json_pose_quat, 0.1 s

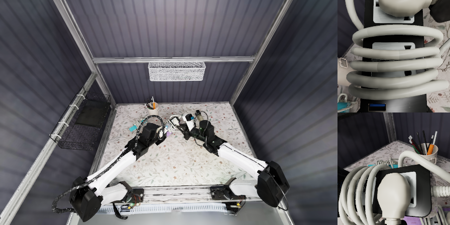R 329 -21 256, 58 77 -26, 76 -63 -17, 11. L 315 83 231, 71 -44 -56, -69 -59 -42, 49. Camera -86 49 912, 63 -1 -78, -2 -100 -1
{"right": {"position": [0.329, -0.021, 0.256], "rotation": [0.318, -0.737, -0.290, -0.521], "gripper": 0.011}, "left": {"position": [0.315, 0.083, 0.231], "rotation": [0.007, 0.756, -0.453, 0.471], "gripper": 0.049}}

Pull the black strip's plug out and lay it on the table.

{"right": {"position": [0.330, -0.024, 0.250], "rotation": [0.312, -0.749, -0.284, -0.511], "gripper": 0.000}, "left": {"position": [0.309, 0.072, 0.241], "rotation": [0.028, 0.734, -0.473, 0.486], "gripper": 0.007}}
